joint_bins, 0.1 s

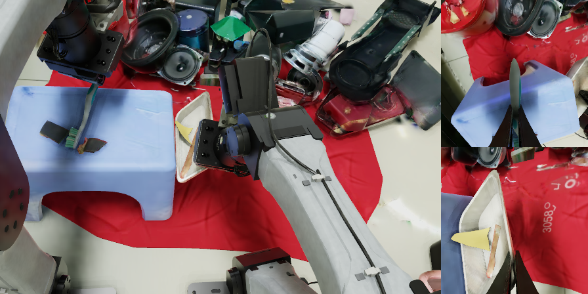R joints 11 55 40 -48 -5 20, 222 -100 110, 42 16 -90, -9 -97 -22, 8. L joints -10 91 86 -74 6 9, 313 82 184, 17 -14 -98, -33 -94 8, 10. Camera -117 -3 711, 50 -15 -85, -8 -99 13

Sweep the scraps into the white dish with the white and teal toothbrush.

128 128 128 128 128 128 0 128 126 126 129 126 117 0
